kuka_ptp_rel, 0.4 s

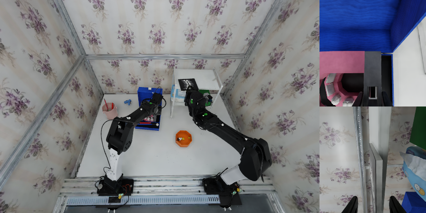R joints 31 89 71 11 33 94, 454 -132 341, 99 -4 -10, -10 2 -100, 41. L joints -29 119 96 -35 -13 -20, 474 82 108, 57 -6 -82, -11 -99 0, 21. Camera -119 65 882, 63 -2 -77, -1 -100 1

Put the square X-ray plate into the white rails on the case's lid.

R: PTP_REL {A1 -4.21, A2 -1.47, A3 -3.61, A4 5.09, A5 -12.67, A6 -1.85}
R: GRIP(33.5)
L: PTP_REL {A1 0.00, A2 0.00, A3 0.00, A4 -0.10, A5 0.00, A6 0.00}
L: GRIP(0.0)
